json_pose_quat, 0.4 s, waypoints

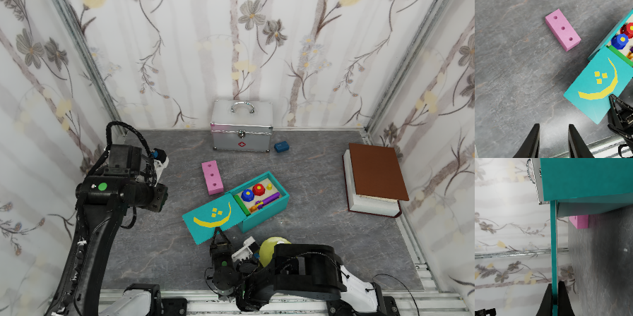R 209 116 97, 98 19 -3, -4 8 -100, 7. L 243 268 263, 48 -17 -86, -33 -94 1, 29. Camera -127 59 881, 63 -1 -78, -1 -100 0
{"right": {"position": [0.209, 0.116, 0.097], "rotation": [0.556, -0.532, 0.480, -0.421], "gripper": 0.007}, "left": {"position": [0.243, 0.268, 0.263], "rotation": [0.047, 0.950, -0.161, 0.263], "gripper": 0.029}}

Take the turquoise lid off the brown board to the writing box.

{"right": {"position": [0.215, 0.103, 0.095], "rotation": [0.553, -0.534, 0.474, -0.430], "gripper": 0.003}, "left": {"position": [0.243, 0.267, 0.263], "rotation": [0.048, 0.950, -0.161, 0.263]}}
